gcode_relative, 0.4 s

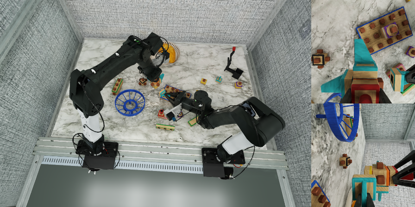R 253 -23 133, 47 86 -19, 14 14 98, 5. L 320 43 183, 14 -27 -95, -70 -70 9, 31. Camera -173 11 865, 46 3 -89, 6 -100 0

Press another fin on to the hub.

T1 G91 G1 X0.2 Y0.0 Z-1.6 A0.1 B0.5 C-0.1 S0.0
T2 G91 G1 X0.0 Y0.0 Z0.0 A0.0 B0.0 C0.0 S0.0
